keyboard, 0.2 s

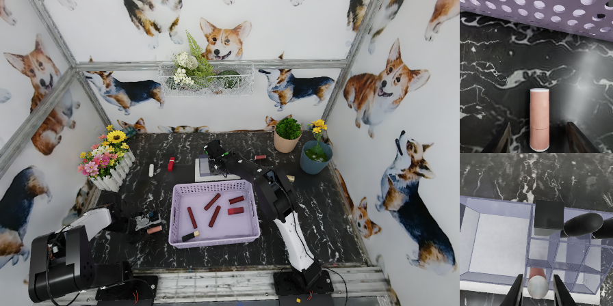R -46 833 603, -11 84 52, 98 0 21, 30. L -320 870 318, 47 87 17, 32 1 -95, 57. Camera 889, 0 77 64, 100 0 0

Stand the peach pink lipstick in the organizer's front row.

R> x1 L> x1
